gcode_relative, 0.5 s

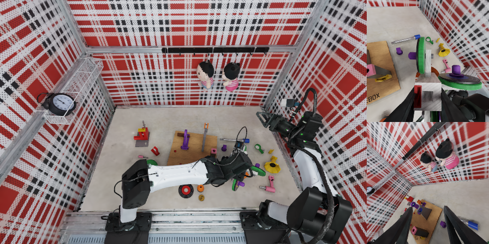R 374 -309 328, 82 56 -15, 40 -73 -55, 61. L 185 -189 205, 47 -58 -66, -56 -78 28, 40. Camera -126 56 880, 64 0 -77, -1 -100 0

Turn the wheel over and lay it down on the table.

T1 G91 G1 X-1.4 Y-19.9 Z-17.8 A-13.4 B1.5 C-0.7 S59.8
T2 G91 G1 X-4.8 Y-22.8 Z-40.8 A10.6 B2.5 C0.9 S0.0
